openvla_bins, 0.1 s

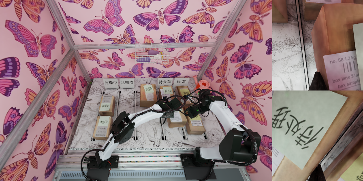R 345 167 809, -41 44 80, 78 -28 56, 0. L 221 172 836, 27 27 92, 96 -7 -27, 0. Camera 887, -1 -62 -78

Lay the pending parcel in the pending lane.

128 131 130 127 128 128 0 128 130 130 128 128 128 0
